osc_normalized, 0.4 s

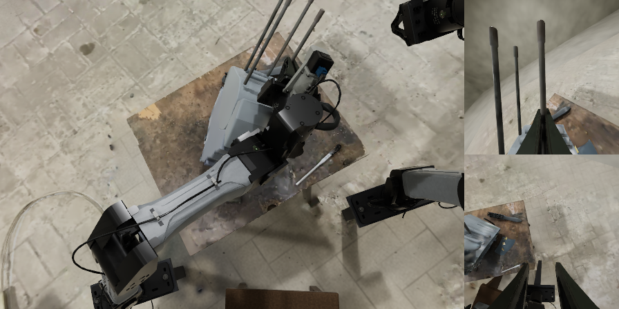R 277 -376 314, 49 2 -87, 1 -100 -1, 40. L 303 -165 267, 91 -39 -17, -42 -79 -44, 7. Camera -3 -3 843, 28 1 -96, -31 -94 -10

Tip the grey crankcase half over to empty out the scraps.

[0.000, 0.000, 0.000, 0.000, 0.000, 0.000, 0.13, -0.045, -0.065, -0.040, 0.061, -0.043, -0.006, 1.00]
